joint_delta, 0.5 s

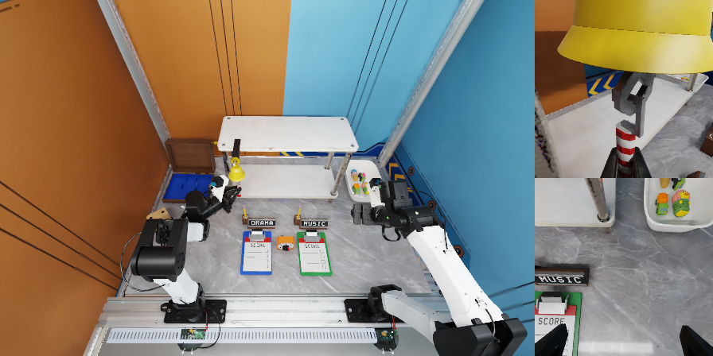R joints 7 58 60 -56 4 6, 264 -283 203, 57 -1 -82, 0 -100 1, 92. L joints 0 94 30 61 47 0, 390 181 177, 69 -73 -2, -73 -69 2, 13. Camera -143 75 863, 65 -1 -76, -1 -100 1

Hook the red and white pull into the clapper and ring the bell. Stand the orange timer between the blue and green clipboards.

R500500500500500500501 L502489494496502506487
